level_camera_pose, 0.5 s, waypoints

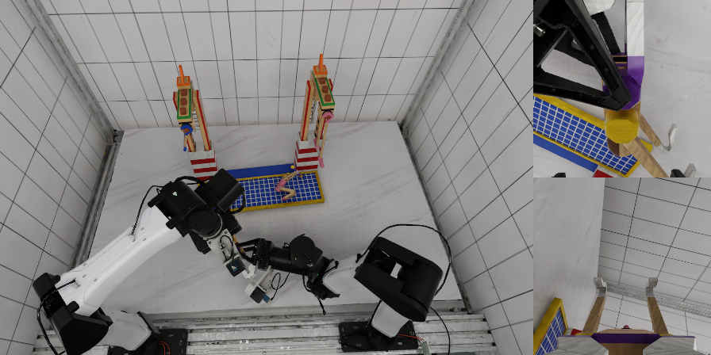R -71 801 298, -96 11 24, -15 -97 -18, 67. L -106 715 305, 14 97 19, -83 22 -51, 55. Camera 933, 0 83 55, 100 0 0
R482700325404511524485403482067 L473679326514597519417522449055

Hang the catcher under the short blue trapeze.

R482700324404510524485403482026 L474684327515597519417523449057
